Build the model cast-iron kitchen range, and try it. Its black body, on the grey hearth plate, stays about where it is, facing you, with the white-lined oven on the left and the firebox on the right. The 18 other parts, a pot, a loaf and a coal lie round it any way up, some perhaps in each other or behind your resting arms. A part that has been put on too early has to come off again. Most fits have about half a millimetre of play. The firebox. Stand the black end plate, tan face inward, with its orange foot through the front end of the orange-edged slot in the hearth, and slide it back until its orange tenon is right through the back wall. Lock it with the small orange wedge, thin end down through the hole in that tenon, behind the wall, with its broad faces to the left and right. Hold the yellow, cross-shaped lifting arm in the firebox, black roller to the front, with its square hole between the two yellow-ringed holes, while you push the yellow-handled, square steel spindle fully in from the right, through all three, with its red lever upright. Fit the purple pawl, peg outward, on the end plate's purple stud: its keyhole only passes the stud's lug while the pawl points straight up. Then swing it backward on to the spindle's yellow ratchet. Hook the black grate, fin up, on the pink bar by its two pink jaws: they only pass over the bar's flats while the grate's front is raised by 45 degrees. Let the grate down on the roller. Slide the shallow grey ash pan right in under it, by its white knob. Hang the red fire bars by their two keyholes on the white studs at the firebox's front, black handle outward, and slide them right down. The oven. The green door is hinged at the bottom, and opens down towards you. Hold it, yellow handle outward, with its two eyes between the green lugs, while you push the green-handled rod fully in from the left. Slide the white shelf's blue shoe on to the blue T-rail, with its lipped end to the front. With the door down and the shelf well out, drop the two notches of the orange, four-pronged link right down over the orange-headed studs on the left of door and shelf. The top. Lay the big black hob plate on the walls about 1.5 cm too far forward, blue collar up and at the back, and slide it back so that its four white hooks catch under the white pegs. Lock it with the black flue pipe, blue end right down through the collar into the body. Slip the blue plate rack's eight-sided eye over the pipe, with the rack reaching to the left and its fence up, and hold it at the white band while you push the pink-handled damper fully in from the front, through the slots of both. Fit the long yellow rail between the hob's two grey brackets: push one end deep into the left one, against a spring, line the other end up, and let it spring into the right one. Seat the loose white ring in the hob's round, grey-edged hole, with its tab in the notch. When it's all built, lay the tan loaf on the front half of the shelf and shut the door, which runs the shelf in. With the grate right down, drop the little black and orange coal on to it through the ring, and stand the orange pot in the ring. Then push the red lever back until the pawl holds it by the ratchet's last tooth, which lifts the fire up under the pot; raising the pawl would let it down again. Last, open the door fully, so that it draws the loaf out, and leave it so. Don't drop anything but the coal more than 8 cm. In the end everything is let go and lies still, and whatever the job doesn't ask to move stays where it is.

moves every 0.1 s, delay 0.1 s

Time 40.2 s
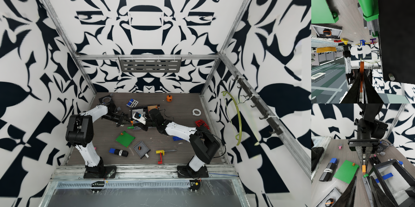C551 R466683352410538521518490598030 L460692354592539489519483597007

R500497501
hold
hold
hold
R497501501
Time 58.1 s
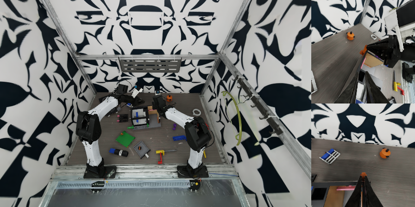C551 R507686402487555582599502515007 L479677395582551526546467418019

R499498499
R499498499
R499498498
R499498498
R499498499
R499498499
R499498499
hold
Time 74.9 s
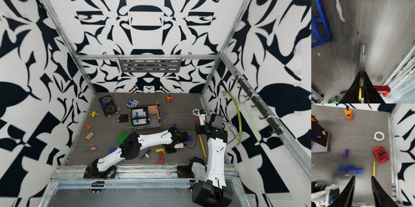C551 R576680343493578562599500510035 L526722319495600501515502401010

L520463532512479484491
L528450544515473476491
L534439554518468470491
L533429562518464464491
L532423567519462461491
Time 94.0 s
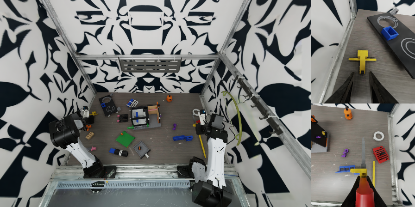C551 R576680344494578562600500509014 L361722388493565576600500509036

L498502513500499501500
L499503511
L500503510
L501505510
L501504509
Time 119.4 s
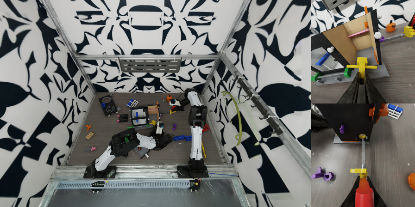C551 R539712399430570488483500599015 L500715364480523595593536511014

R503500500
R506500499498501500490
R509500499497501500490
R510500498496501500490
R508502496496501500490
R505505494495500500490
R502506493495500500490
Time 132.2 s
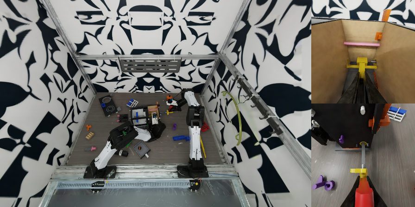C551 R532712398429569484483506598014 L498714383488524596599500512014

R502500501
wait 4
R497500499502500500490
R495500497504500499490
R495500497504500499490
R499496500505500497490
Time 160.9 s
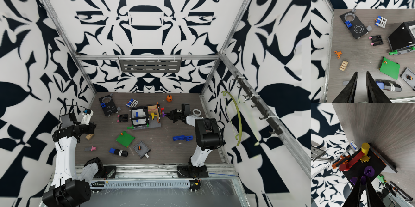C551 R522704382422546543508576435011 L400678343508578563599499489023

R497498499
R497498499
R498498499
R498498499
R499498499
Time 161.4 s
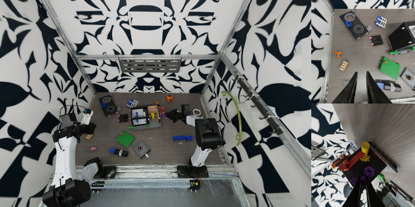C551 R521704381421545542508576435011 L400678343508578563599499489023

R499499500
hold
R498500500
R495500499
R493500499500501499490
R492500499
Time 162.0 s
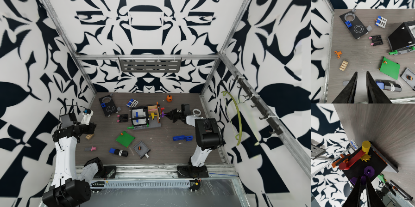C551 R520703381421544542508576436011 L400678343508578563599499489023

R496501499
R498500499
hold
hold
hold
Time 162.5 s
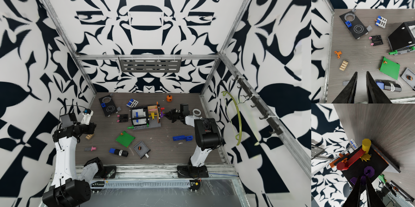C551 R519703381421544542509576436011 L400678343508578563599499489023

R497499500
R494498499500501500490
R495498499
R500500500500500500490
hold
hold
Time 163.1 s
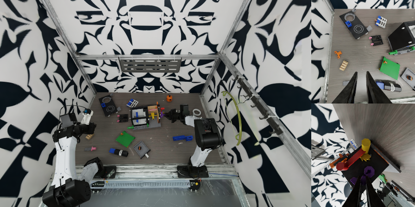C551 R519703381421544542507576435011 L400678343508578563599499489023

hold
R496499496499498500490
R492498492499496501490
R493499491500496501490
R493501490501497501490
R495503490500497500490
R496505491499498500490
R499505494494499498490
R501505497492500497490
R501502499493500498490
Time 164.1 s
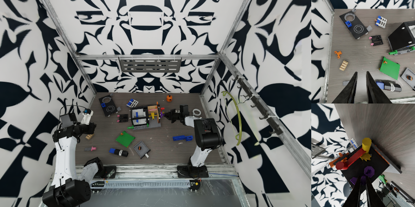C551 R518703381420543542508577436011 L400678343508578563599499489023

R501500501496501498490
R501497501502500499490
R500494502508500500490
R499492502508499501490
R498490502508499502490
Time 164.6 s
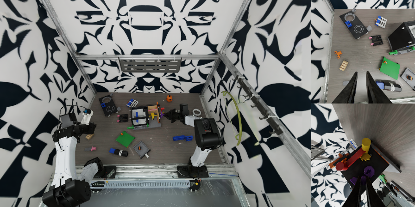C551 R518703381421544542508576436011 L400678343508578563599499489023

R496490500502498501490
R494490499497497501490
R496494498496498500490
R497497498495498500490
R497498497497498500490
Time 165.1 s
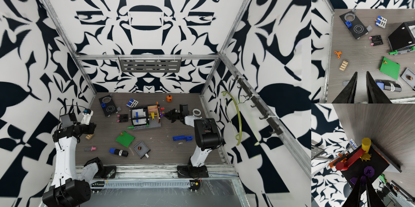C551 R518703381421545542508576435011 L400678343508578563599499489023

R497498497497498500490
R497498497
R497498497
R497498497
R497498497
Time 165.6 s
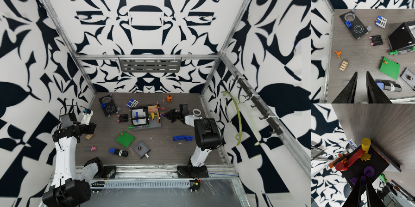C551 R518703381421545541509575434011 L400678343508578563599499489023

R497498497
R497499497
R497499497
R497499497
R497499497
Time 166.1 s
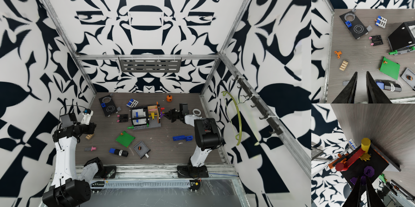C551 R518703381421547540510574433011 L400678343508578563599499489023

R497499498
R498499498
R497499498
R498499498
R497498500503501501490
R496497503506502501490
R494498501505502501490
R500500500500500500490
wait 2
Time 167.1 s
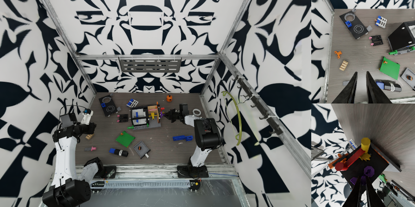C551 R518703381421546541509574434011 L400678343508578563599499489023

hold
hold
hold
R499505497
R498510493
R497511492497499499490
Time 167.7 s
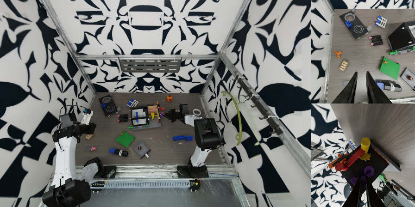C551 R518703381421546541509574433011 L400678343508578563599499489023

R497511491494499499490
R496510489493498500490
R494508488493497501490
R493504488499497502490
R492499489504496504490
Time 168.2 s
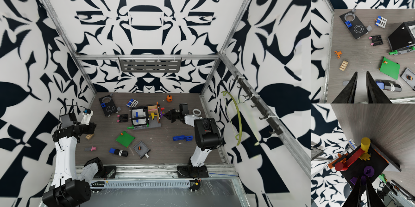C551 R518703381421546541509574433011 L400678343508578563599499489023

R493495492507496504490
R494490495507496504490
R495488500504497503490
R496485504501498502490
R498486506502499501490
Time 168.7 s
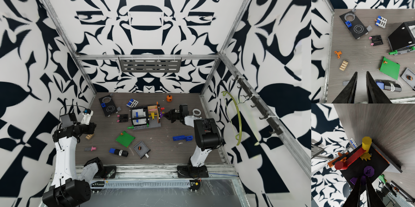C551 R517703381421544542509576436011 L400678343508578563599499489023

R499488508503500501490
R500492506507501501490
R501494505508501501490
R502497504509502501490
R500497502508501501490
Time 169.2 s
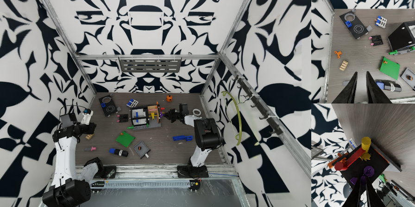C551 R517703381421545541509575435011 L400678343508578563599499489023

R499497500505500501490
R498498497503499501490
R497499496
R498499496
R498499496
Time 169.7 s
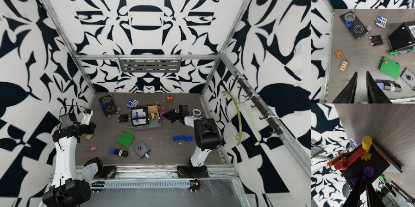C551 R517703381420544542509577437011 L400678343508578563599499489023

R498498497
R498499497
R498498496
R498498497
R498499497
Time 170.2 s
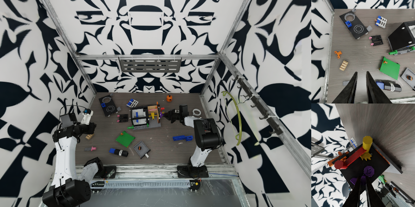C551 R517703380420543543509578438011 L400678343508578563599499489023

R498499497
R498499497
R498499498
R498501499496501500490
R498502500493502499490
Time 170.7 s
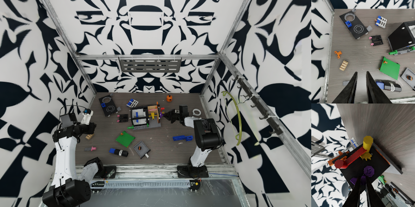C551 R517703380420542543509579439011 L400678343508578563599499489023

R495501501494502499490
R493499502496501500490
R492499501
R500500500500500500490
R500500500
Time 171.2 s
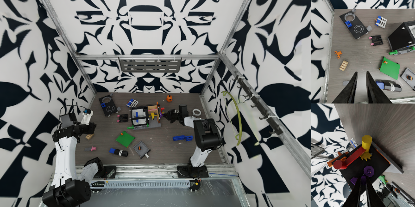C551 R516703380421544543508577437011 L400678343508578563599499489023

R501500501
R501500502
R502500503
R502500504
R502500503
R502500505499500499490
R501501505498499498490
R501498506501499499490
R501496507504499500490
R499491508506498501490
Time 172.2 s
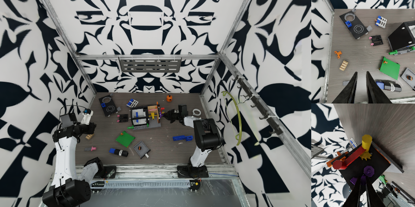C551 R516703380421544543509577436011 L400678343508578563599499489023

R498487509508498502490
R496486507504497502490
R495485506500495503490
R494488502498495503490
R493491498497494503490
R494497495499494504490
R494502491501494504490
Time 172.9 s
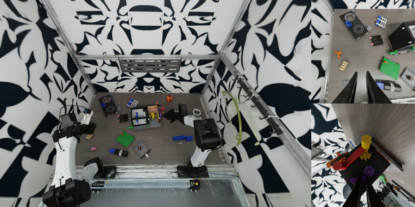C551 R516703380422546541510575434011 L400678343508578563599499489023

R495506491500495503490
R497510490497496502490
R500511493493498501490
R502511496489499499490
R502511496489499499490
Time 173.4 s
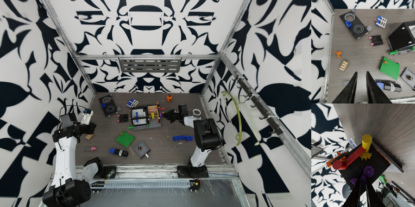C551 R516703380421545542509576436011 L400678343508578563599499489023

R501504500493498500490
R499498502498498502490
R499497502499498502490
R499498502498498502490
R499499502498498502490
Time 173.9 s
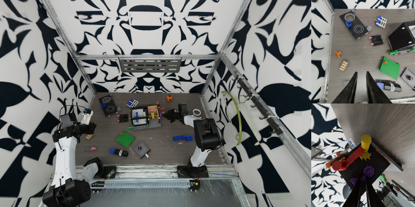C551 R516703380422547541510574434011 L400678343508578563599499489023

R499499502498498502490
R499499502498498502490
R499499502498498502490
R499499501499498502490
R499499501
R499499501
R500498504503500501490
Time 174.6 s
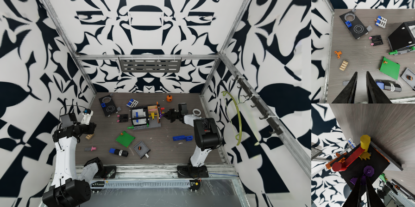C551 R516703380421547539510573432011 L400678343508578563599499489023

R501497506506501500490
R498498504505501500490
R496499502505501500490
R495499502505501500490
R500500500500500500490
hold
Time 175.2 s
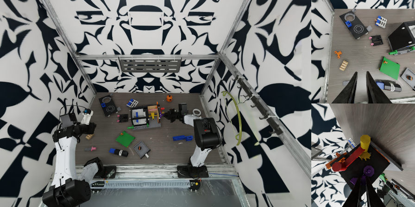C551 R516703380420546539510573433011 L400678343508578563599499489023

R501500500
R502500500
R502500501
R503500501
R504500502
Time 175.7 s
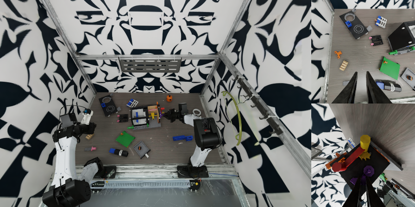C551 R516703380420546539510573432011 L400678343508578563599499489023

R504500502
R503500502
R503500502
R503500502
R506501501
R509501500500500500490
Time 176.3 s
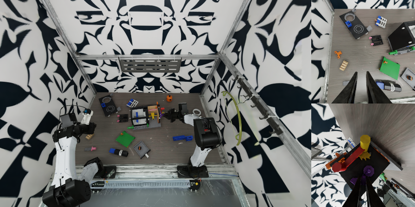C551 R516703380420546538510573432011 L400678343508578563599499489023

R510502500
R512501501498501500490
R514501501
R514501502498502500490
R500500500500500500490
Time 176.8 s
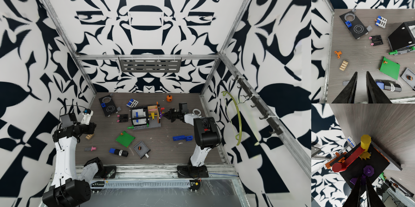C551 R516703380418545536511573433011 L400678343508578563599499489023

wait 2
R503500501
R500499500499503500490
R497499500497505500490
R497499500498505500490
R495499499499503500490
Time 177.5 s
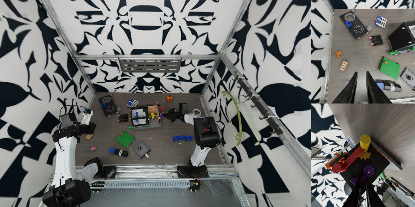C551 R516703380418545535510572431011 L400678343508578563599499489023

R493499497
R500500500500500500490
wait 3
R498505495498500498490
R497510491496500497490
R498509493499501497490
R500508495501502497490
R501504499504502498490
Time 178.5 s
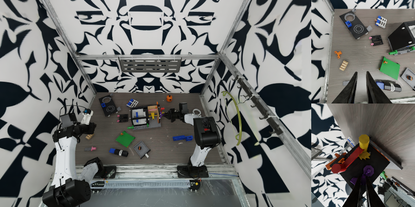C551 R516703380418545536509571430011 L400678343508578563599499489023

R501499503506502498490
R499494505503502498490
R498489507501501498490
R496487505502500499490
R493485503503498500490
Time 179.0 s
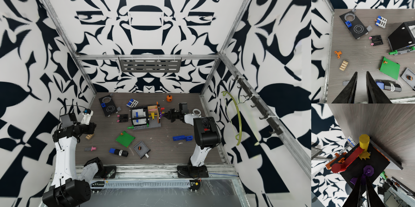C551 R516703380418545536509571430011 L400678343508578563599499489023

R492486500507497502490
R491488496509497503490
R491492493506497503490
R491496489503496503490
R493501488496497501490
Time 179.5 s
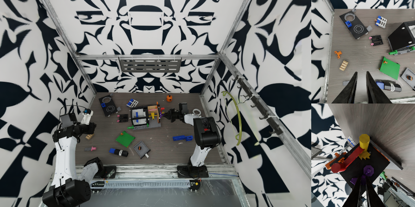C551 R516703380418545536509572431011 L400678343508578563599499489023

R494504488491498500490
R494505488490498499490
R495501494494499499490
R497497499499500499490
R497497499
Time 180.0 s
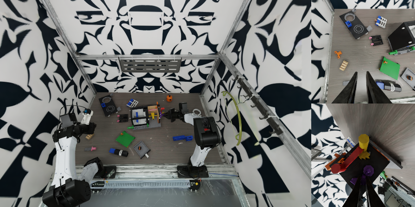C551 R516703380418546535509570429011 L400678343508578563599499489023

R497497499
R497498498
R497498498
R497498498
R497498498
R497498498
R497498498
R495497500502500500490
R494497502504501500490
R493498500504501500490
R500500500500500500490
hold
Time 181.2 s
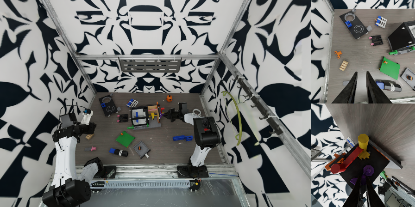C551 R516703380419546535509570429011 L400678343508578563599499489023

hold
hold
R499502500500500499490
R498504500500500498490
R498506498497500498490
R498508497495500497490
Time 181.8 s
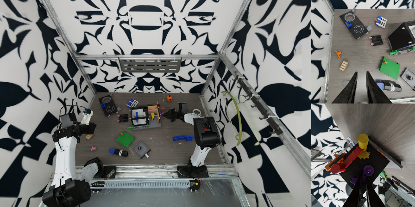C551 R516703380419547535509569429011 L400678343508578563599499489023

R497509493493499498490
R496510490492498499490
R495508488497497501490
R493505487501496503490
R492501489503495504490
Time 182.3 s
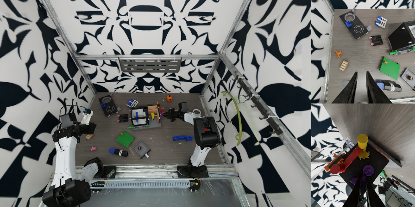C551 R516703380419548534510568427011 L400678343508578563599499489023

R492496489504495505490
R493492494501496504490
R495488499499496504490
R497487502501497503490
R497486505503498503490
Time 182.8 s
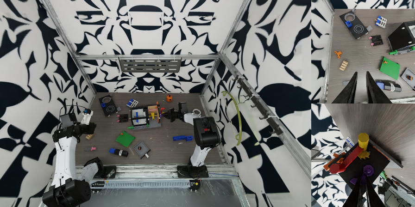C551 R516703380419547534510569428011 L400678343508578563599499489023

R499488506508499502490
R501491507512500502490
R500492505511500502490
R499494502509499502490
R498495500506499502490
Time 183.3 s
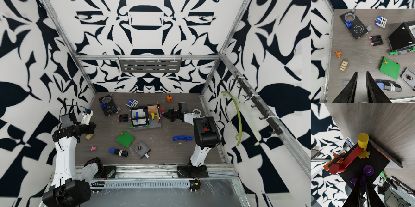C551 R516703380418547534510570429011 L400678343508578563599499489023

R497497498504499502490
R497498496503498502490
R497498497503498501490
R497498497503498501490
R497498497503498501490
R497498497503498502490
R497498497503498502490
R497498497503498501490
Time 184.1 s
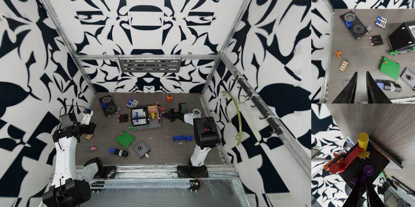C551 R516703380418546535510570429011 L400678343508578563599499489023

R497498497503499501490
R497498497503499501490
R497499497500500500490
R500500500
hold
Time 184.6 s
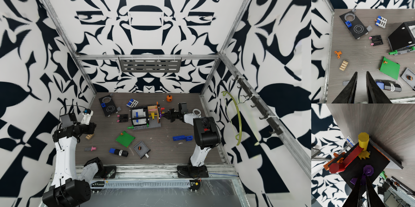C551 R516703380418546535510571430011 L400678343508578563599499489023

R501500500
R501500501
hold
R501503500498500499490
R500506499497501498490
R501504501500501498490
R503502503503502499490
R502496505506501500490
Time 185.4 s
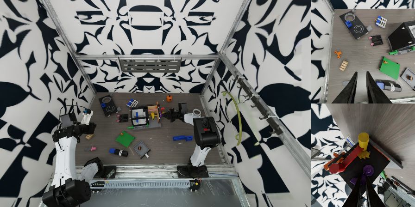C551 R516703380418546534510570429011 L400678343508578563599499489023

R501491507508501501490
R498488506504500501490
R495485505501498502490
R494486502500497502490
R493488499499497503490
